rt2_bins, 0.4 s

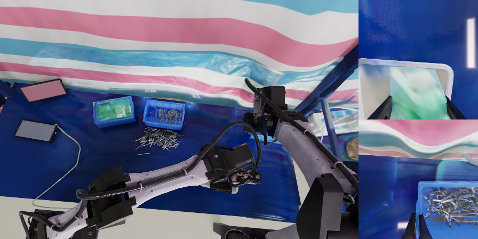R 398 -293 53, 37 0 -93, 1 -100 0, 3. L 204 -204 22, -1 -34 -94, -99 10 -2, 62. Camera 88 -52 763, 40 3 -92, 8 -100 0

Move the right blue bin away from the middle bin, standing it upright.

0 128 128 128 128 128 128 255 128 128 128 128 129 128 198
